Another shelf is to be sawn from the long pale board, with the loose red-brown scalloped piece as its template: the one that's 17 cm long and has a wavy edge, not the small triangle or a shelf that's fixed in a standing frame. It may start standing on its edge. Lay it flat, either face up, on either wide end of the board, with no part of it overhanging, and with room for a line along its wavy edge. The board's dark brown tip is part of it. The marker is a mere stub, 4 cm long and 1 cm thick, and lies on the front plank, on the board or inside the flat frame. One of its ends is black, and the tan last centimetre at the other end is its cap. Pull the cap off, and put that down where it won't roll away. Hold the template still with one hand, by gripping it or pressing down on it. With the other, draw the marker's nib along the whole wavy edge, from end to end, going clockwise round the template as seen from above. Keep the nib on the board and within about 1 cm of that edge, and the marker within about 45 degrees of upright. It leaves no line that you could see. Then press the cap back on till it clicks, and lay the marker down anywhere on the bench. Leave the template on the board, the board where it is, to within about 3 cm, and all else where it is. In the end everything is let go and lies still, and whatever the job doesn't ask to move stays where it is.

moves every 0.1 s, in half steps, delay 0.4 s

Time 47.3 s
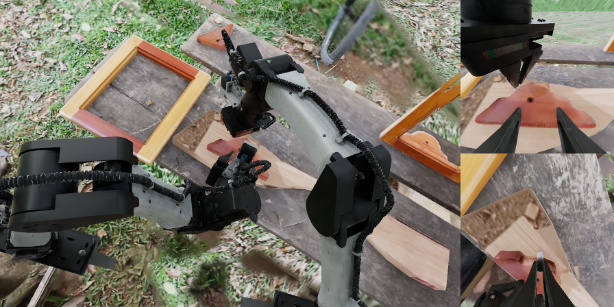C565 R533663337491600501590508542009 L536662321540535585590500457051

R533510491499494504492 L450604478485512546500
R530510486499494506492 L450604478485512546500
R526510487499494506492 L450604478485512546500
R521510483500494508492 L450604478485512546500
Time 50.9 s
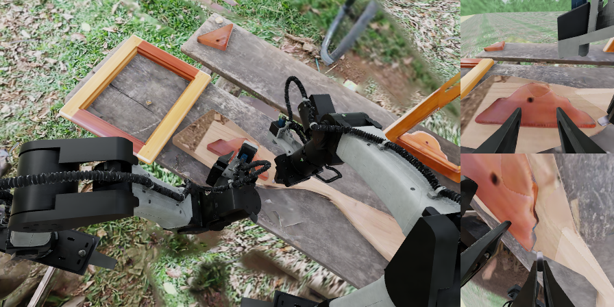C565 R557662308479598495589521541009 L536662321540535585590500457051

R502452510497494507492 L495492497500502500500
R502470500495494505492 L495476497
R500490492493494506492 L495464497
R498502488491494506492 L495452497
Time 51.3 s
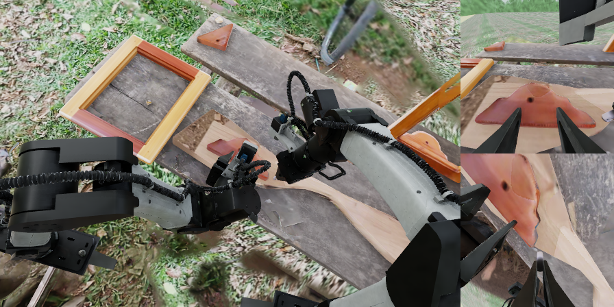C565 R557656310479598498588520542009 L536662321540535585590500457051

R496504493493494506492 L498450498
R495504495495496505492 L504444497
R494504499495496507492 L508438498502502489500
R494504499497498505492 L510432500502502487500
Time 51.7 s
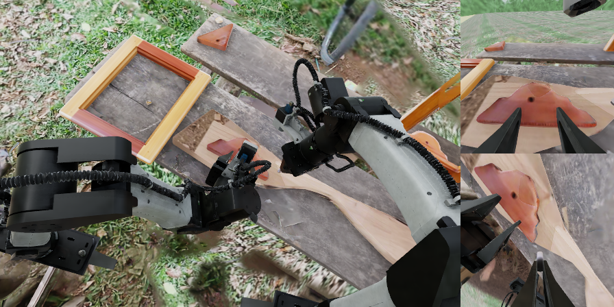C565 R558652311479598497588520543009 L535662321539536584590502457051

R496506501 L514428499503502485500
R498508500 L516422501503502483500
R498508500 L518418500503502483500
R500508500 L518420500502502481500
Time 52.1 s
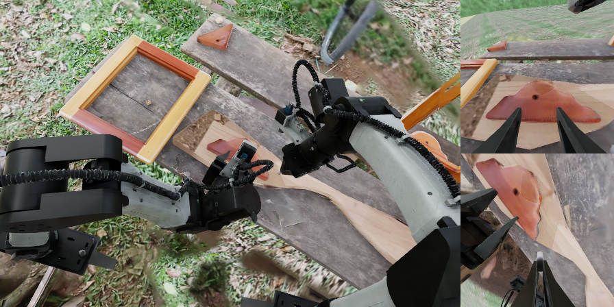C565 R558652310477597496587522544009 L533662320538539584590506457051

R500504500 L518426500502502481500
L516432501502502481500
L518436500502502481500
L518436500504500481500
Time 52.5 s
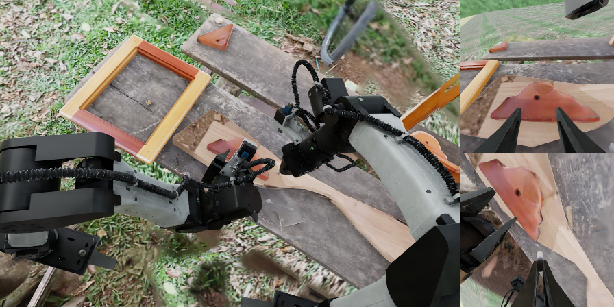C565 R557653310477597495587523544009 L533659320537539584590507457051

L519434502504500481500
L516440501502500481500
L510458500503500487500
L504482499501500494500
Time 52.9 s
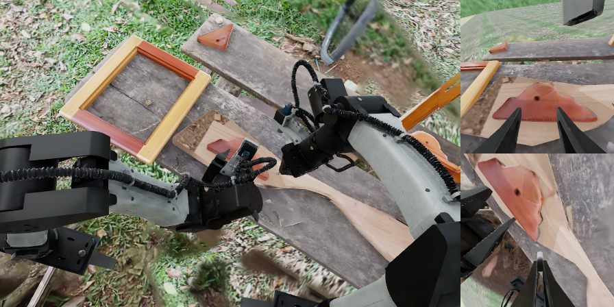C565 R557653310477597495587523544009 L534657320538539584590506457051

hold
hold
hold
R500494500 L498498502500502502500
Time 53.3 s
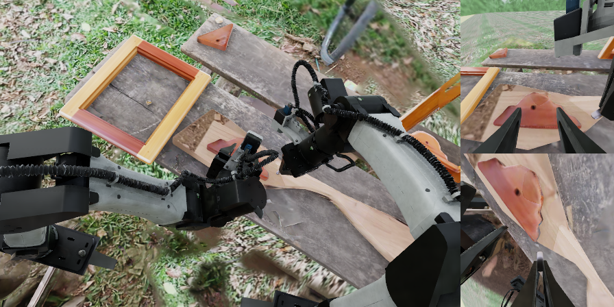C565 R557653310477597495587523544009 L535651320540535584590501457051

R500488500 L493492506
R497472505500500502492 L473488520494506511500
R493460507503502505492 L453486532490510520500
R478452521505508515492 L416492556483516536493
R463452530507512525492 L386512570478522550493
R439456553512520540492 L363540577471532559492
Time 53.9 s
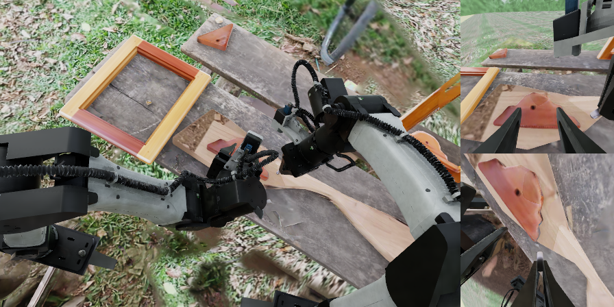C565 R557651311477597495587523544009 L536650320542535584590500455051

R421464571515524554492 L358556572465542560495
R400474598518526568492 L356566564460550553493
R387474623524526579492 L362566555458556545495
R382472630525522583492 L368566545459560531494
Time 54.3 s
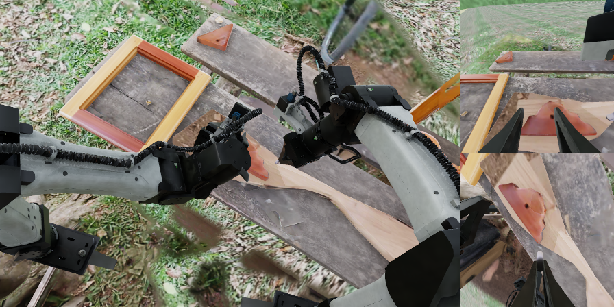C565 R553644315468595501586529542009 L522641334541545580588505452043

R381466629525516583492 L377560539462562516500
R394468610521508573492 L400556531470560502500
R403468595520502567492 L424550528476558493500
R427470562518498547492 L457562517482552490500
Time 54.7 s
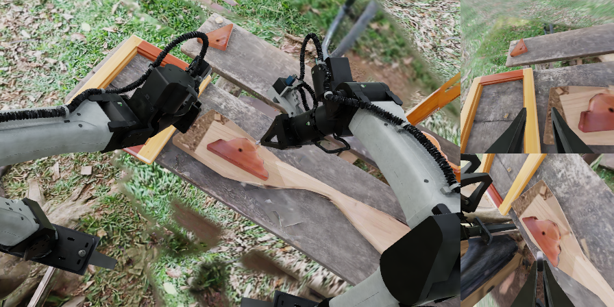C565 R540643328442580512579552533009 L495645352539564566579513441034

R448468537517496531492 L471576508485544489500
R467468519514496520492 L489578494490534490500
R478476511511496514492 L499572494494526491500
R481484506510496510492 L506554491496518491500
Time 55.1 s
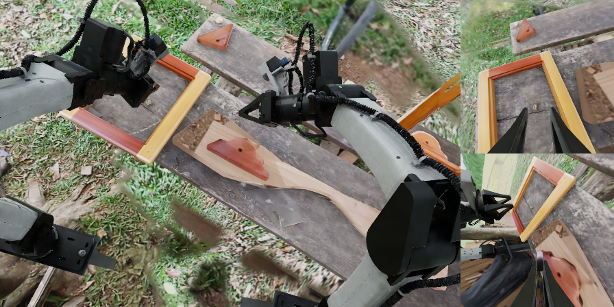C565 R529643343422559520563572530009 L476652362548571551568506427033

R482486504510496508492 L505542487494514493500
R484490503509496504492 L503528487495510495500
R490494500507496503492 L503526485495508495500
R496496501 L501526485493506495500
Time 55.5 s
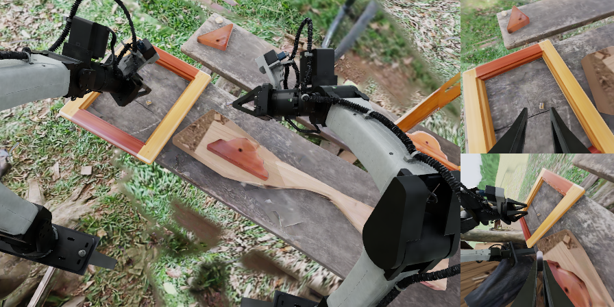C565 R526641345419554522558575532009 L474660363555572543560502420033

L501528484493506495500
L499526486491504498500
L498520488493502497500
L501508494
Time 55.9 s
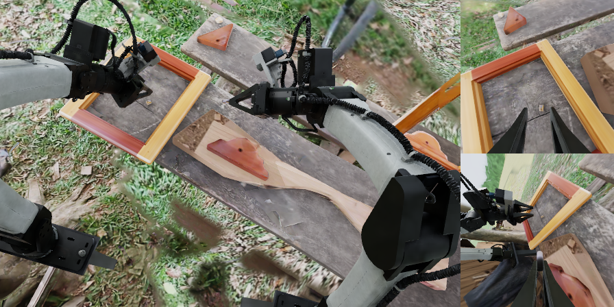C565 R524639345417551522556575536009 L474660363557570543559502419033

L499504496
hold
hold
hold
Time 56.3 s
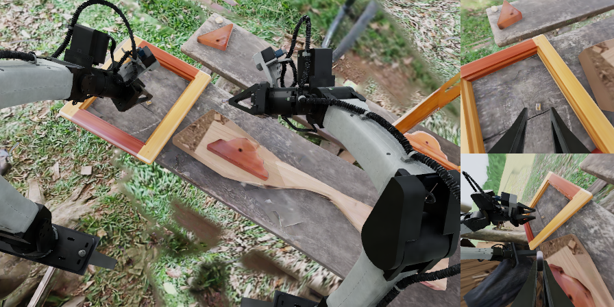C565 R524640345417551522555575536009 L474664361558571539557499418033

L500510502
L500520502
L500534502500500502500
L500536500
L501532504
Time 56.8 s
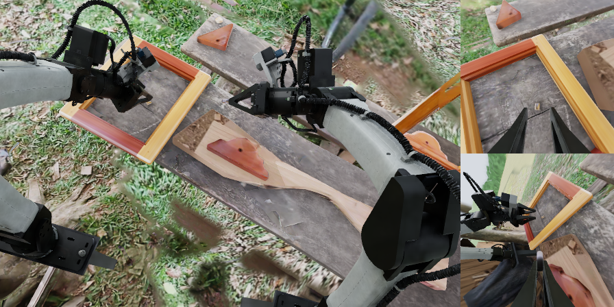C565 R524640345417551522555575536009 L474664361559571539557499418033

L501516506
L502512508
L502510508
L501516506
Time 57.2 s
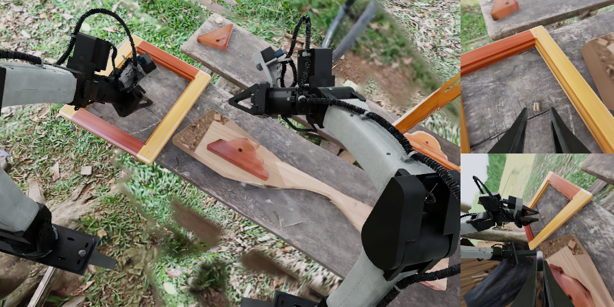C565 R524640345417551522555575537009 L474670360558572538557497418033

L500516502
L500516502
L500514502
L501510504
